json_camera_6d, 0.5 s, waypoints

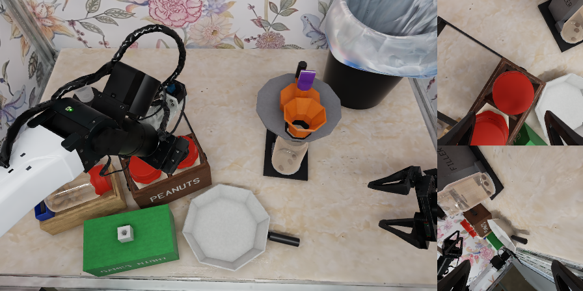R 319 117 606, -71 7 70, 37 88 29, 92. L -101 -2 616, 30 9 95, 83 48 -30, 79. Camera 710, -2 -51 -86
{"right": {"position": [0.319, 0.117, 0.606], "rotation": [0.598, -0.461, 0.656, 0.367, 0.885, 0.287], "gripper": 0.092}, "left": {"position": [-0.101, -0.002, 0.616], "rotation": [0.478, -0.875, -0.072, 0.825, 0.476, -0.304], "gripper": 0.079}}

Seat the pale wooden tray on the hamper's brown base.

{"right": {"position": [0.319, 0.118, 0.606], "rotation": [0.597, -0.460, 0.657, 0.367, 0.885, 0.286], "gripper": 0.093}, "left": {"position": [-0.175, 0.012, 0.589], "rotation": [0.302, -0.953, -0.017, 0.932, 0.299, -0.203], "gripper": 0.069}}
